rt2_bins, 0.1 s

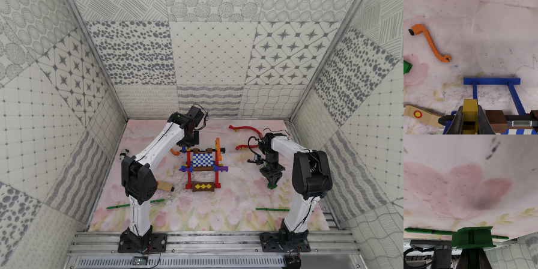R 242 -303 64, -42 -20 -88, 40 -92 1, 14. L 393 118 195, 34 1 -94, 3 -100 0, 16. Camera -118 57 881, 64 -1 -77, 0 -100 0

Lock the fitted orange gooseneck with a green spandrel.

0 128 128 128 128 128 128 255 128 128 128 128 128 128 255
